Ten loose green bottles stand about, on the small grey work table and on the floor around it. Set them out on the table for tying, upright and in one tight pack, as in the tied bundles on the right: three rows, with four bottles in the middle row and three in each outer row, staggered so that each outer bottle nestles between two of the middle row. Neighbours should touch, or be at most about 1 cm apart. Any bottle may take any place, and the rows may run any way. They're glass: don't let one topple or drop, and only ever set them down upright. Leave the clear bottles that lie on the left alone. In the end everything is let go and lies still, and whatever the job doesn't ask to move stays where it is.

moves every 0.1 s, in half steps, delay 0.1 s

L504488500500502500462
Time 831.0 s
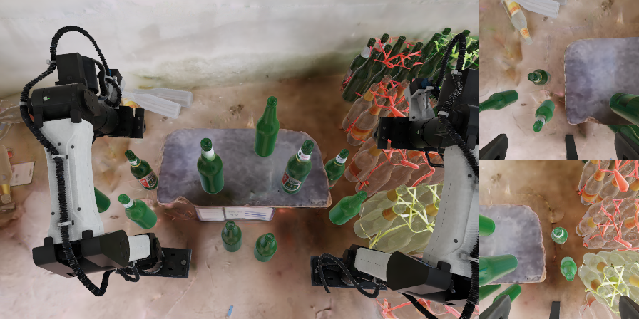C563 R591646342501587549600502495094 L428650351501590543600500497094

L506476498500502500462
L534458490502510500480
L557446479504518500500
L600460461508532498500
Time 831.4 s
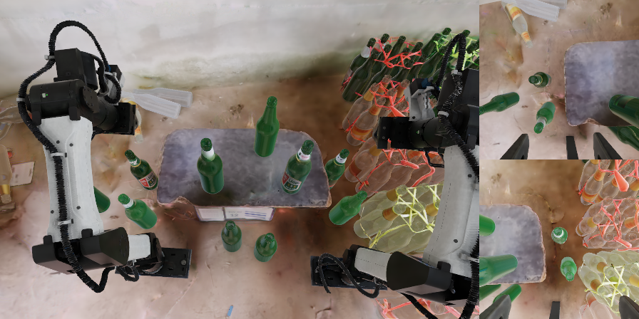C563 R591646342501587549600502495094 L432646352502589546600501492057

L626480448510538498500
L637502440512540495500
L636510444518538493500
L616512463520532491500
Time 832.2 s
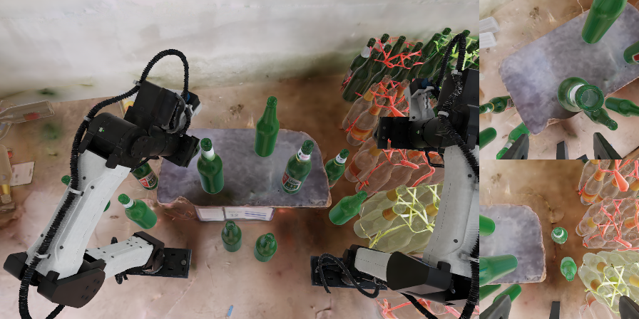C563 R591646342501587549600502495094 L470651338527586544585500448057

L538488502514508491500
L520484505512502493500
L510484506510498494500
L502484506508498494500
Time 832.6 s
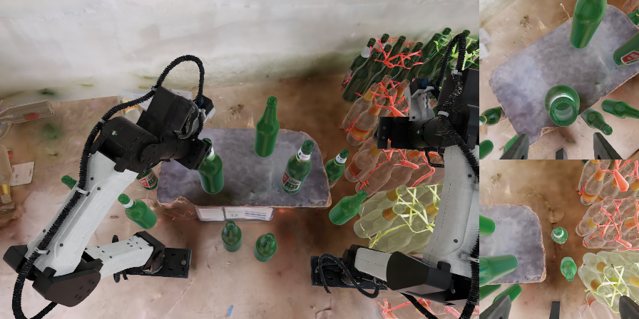C563 R591646342501587549600502495094 L475652338530584545583501444057

L502486504508498494500
L502486502508498496500
L502486502506498496500
L500488502506498496500
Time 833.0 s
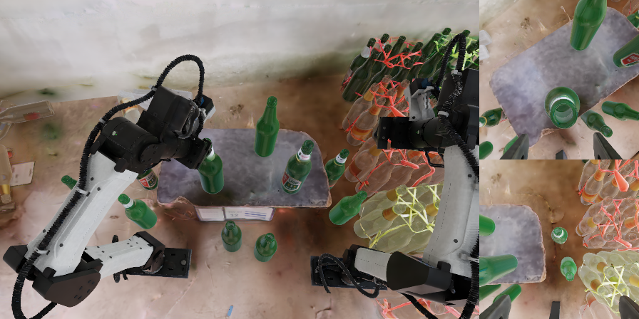C563 R591646342501587549600502495094 L475651338530583546583501445057

L500490500
L500492500
hold
hold
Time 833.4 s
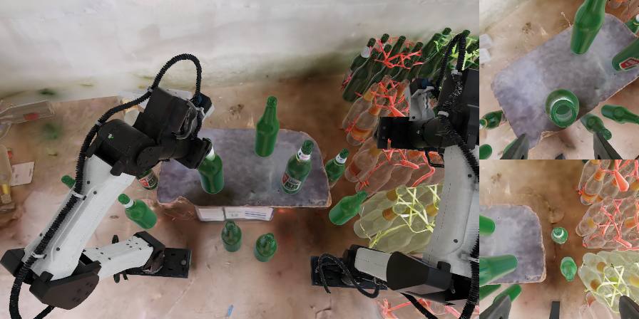C563 R591646342501587549600502495094 L475650338532582548584500445057

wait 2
L506518508494502504500
L513532513488502509500
L519550521483502513500
L523564527477502515500
L519558525481502513500
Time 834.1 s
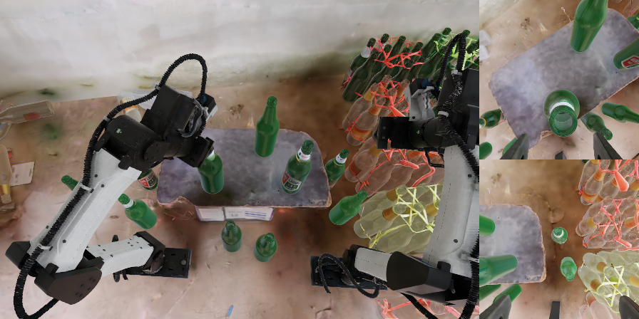C563 R591646342501587549600502495094 L477655341528586543583501445057

L515546519484500511500
L508528510490500506500
L504518506492500504500
L502512502494500502500
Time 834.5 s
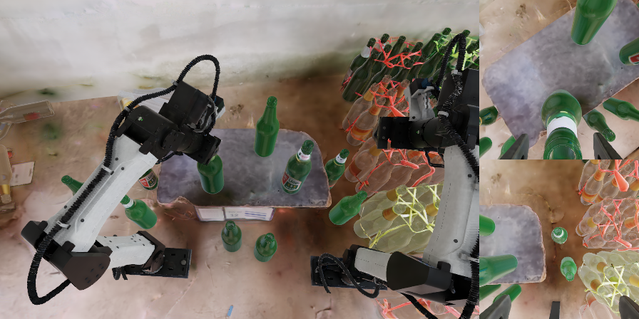C563 R591646342501587549600502495094 L479659343525588539583501445057

L502512502494500502500
L502512502494500502500
L502512502494500502500
L502510502
L500506500
hold
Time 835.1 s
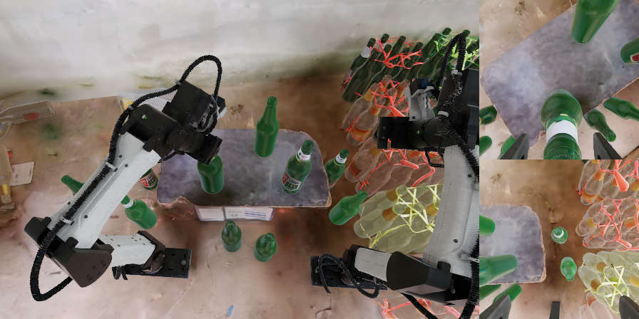C563 R591646342501587549600502495094 L479660343524589537583501445057

hold
hold
R486500499500494500462 L500500498500502502460
R470502497500488500462 L500500498500500502460
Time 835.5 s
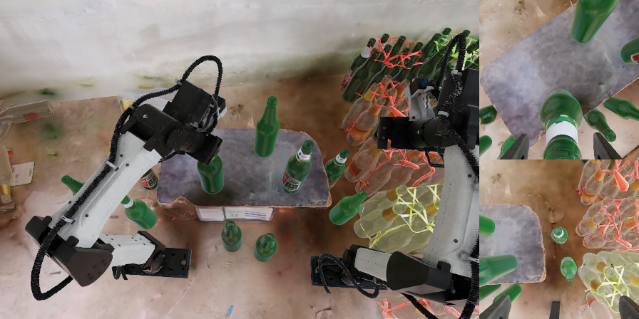C563 R591646342501587549600502495077 L479661343524589537583501445038

R432504493502476500480 L498500498500500502462
R397506489506466500500 L498498498500500500472
R365504484512458501500 L498500498500500500472
R353500483518458503500 L498500498500500500472
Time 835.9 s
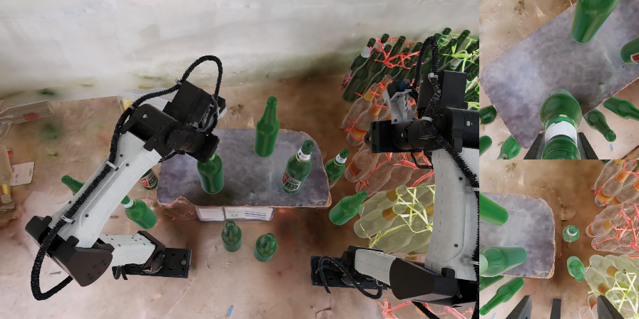C563 R575649340491588547599502515057 L479661343524589537583500445028

R359502488520462505500 L500486498
R372504496518468507500 L500472498
R398502505516478507500 L504444508
R414498508514482505500 L511418516
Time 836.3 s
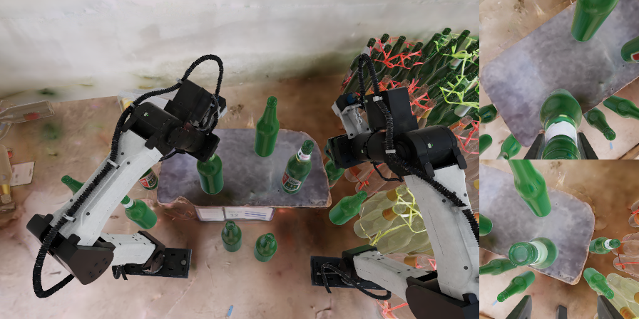C563 R552651336477585547592503540057 L479660343522591534583501445028

R440494509512488505500 L532412551508500494490
R456496510508492504500 L550424580512500491490
R478498511506498504500 L563466601510500494490
R488500511 L571498611508500496490
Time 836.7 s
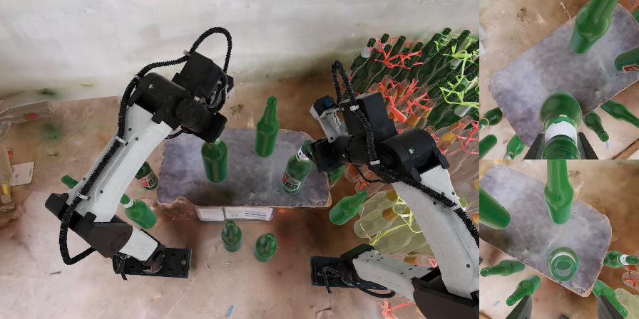C563 R544651336471583549588503547057 L486650354523591536583500445028

R494500510 L567516603508500494490
R494498508 L567512599514500491490
R494498508 L560498587517500487490
R496500506 L556484582521500485490
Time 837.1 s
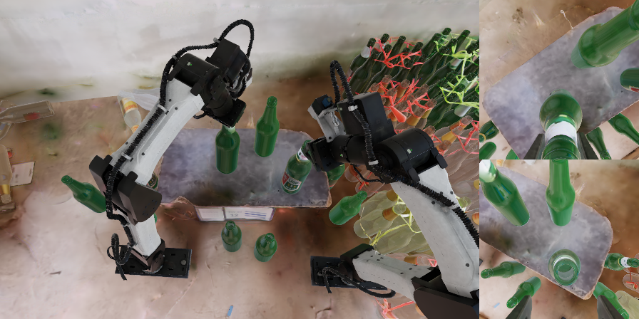C563 R544651337471582549588503547057 L495660366519593530583501444028

R496502504 L547472568523500485490
L541472556521500485490
L530472545519500487490
L526472537517500487490
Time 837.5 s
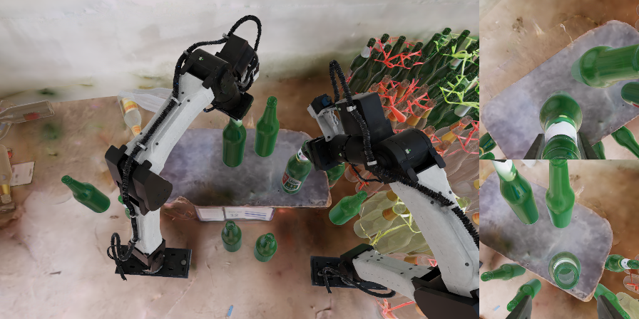C563 R543651338471582550589503546057 L498661371521592532583501445029

L524472535517500487490
L522472533517500487490
L522472533518500489490
L524472533518500489490
L519472529516500489490
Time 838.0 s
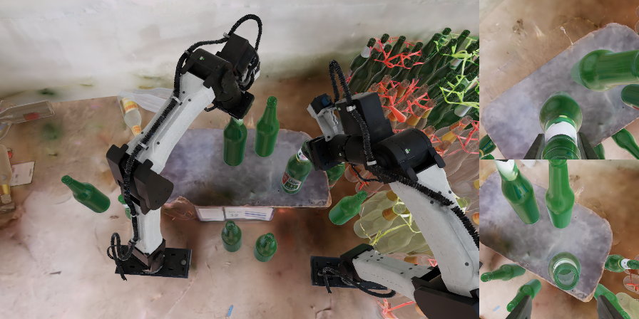C563 R543651338471582550589503546057 L499661373522592533583500445029

L515474523514500489490
L509478512510500494490
L504484504506500496490
L500488500
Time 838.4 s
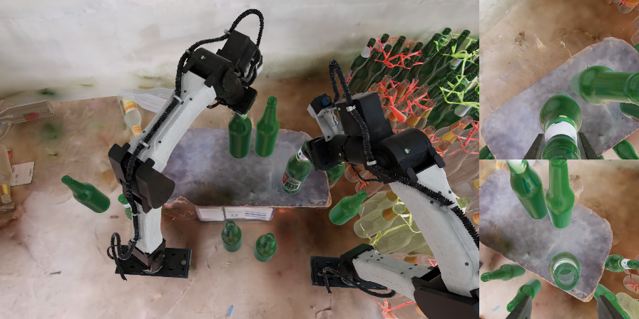C563 R543651338471582550589503546057 L501659376525589538583500445029

L498490498
L498492496
L498494496
L496496496
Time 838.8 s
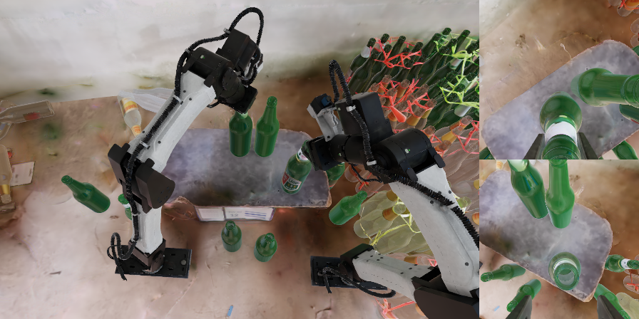C563 R543651338471582550589503546057 L501658376525589539583500445029

L496496496
L498496496
L498496496
L498496496
L498496496
L498496496
L498496496
L498496498
L498496496
R498514506494500496500 L504498498
R495530514490500494500 L510502500500502500490
R491548522484502491500 L516504503502504500490
R491556524479502489500 L524508505
R491546522484502491500 L526508507
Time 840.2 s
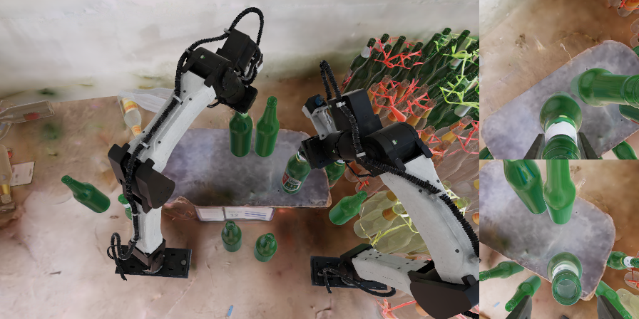C563 R542658340475587543589503546057 L502658376525589539583500444029

R495534516488502495500 L526510509502506498490
R498514508 L521512513
L517516513
L515518513
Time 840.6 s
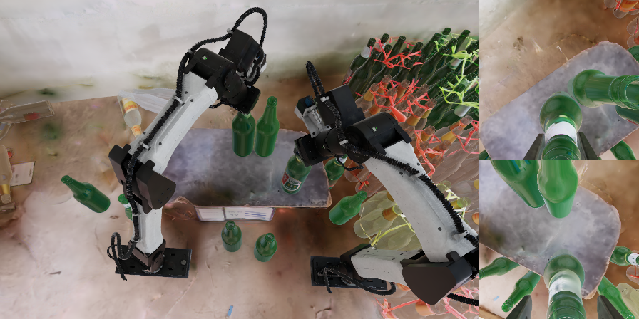C563 R541662342477589538589503546057 L503657375527588539582500443029

L515516513
L515518513
L515516515
L513516513
L513518511
L508516508
